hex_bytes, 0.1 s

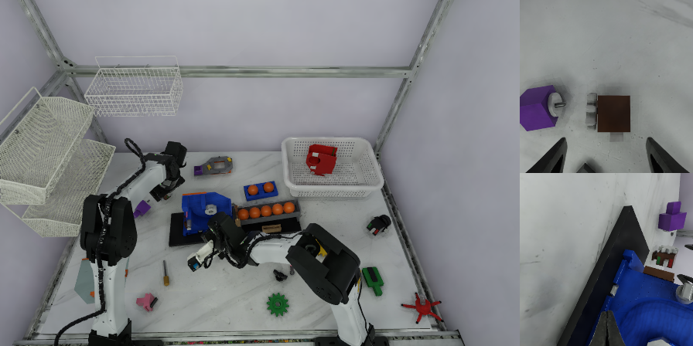R -161 843 438, -60 65 46, -49 -76 43, 0. L -331 808 610, -38 87 32, 64 -1 77, 71. Camera 891, 1 76 65, 100 -1 0

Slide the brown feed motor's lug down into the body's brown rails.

800800800800800800FFF7FC80782C7F980E7F93CB
